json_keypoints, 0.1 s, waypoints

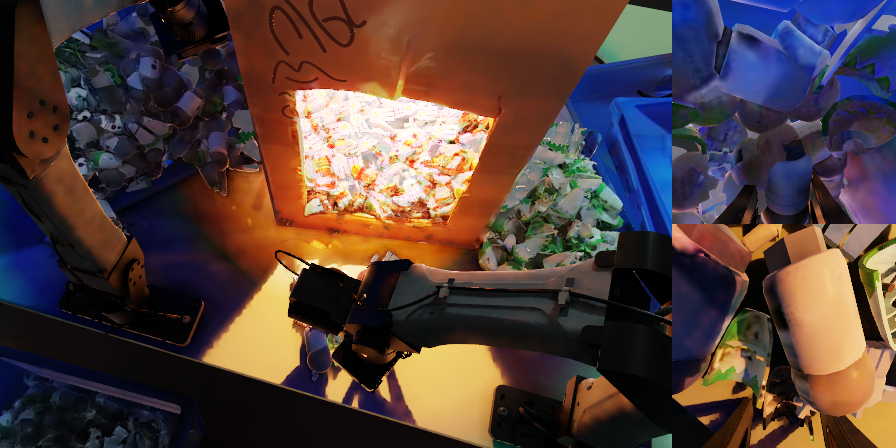R 27 -43 13, 0 -2 -100, 91 -41 1, 49. L 403 334 129, 40 13 -91, 58 -80 15, 32. Camera -113 -30 717, 41 12 -90, 27 -96 0
{"right": {"points": [27.5, -40.2, 133.2, -4.3, -28.4, 13.1, 58.6, -56.7, 13.4]}, "left": {"points": [355.7, 319.3, 238.2, 418.8, 313.3, 133.0, 388.2, 355.2, 125.3]}}

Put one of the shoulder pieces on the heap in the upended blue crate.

{"right": {"points": [27.3, -40.2, 132.2, -1.4, -30.5, 12.0, 55.8, -56.2, 12.6]}, "left": {"points": [352.6, 319.3, 233.3, 418.2, 306.4, 128.0, 378.8, 361.1, 118.8]}}
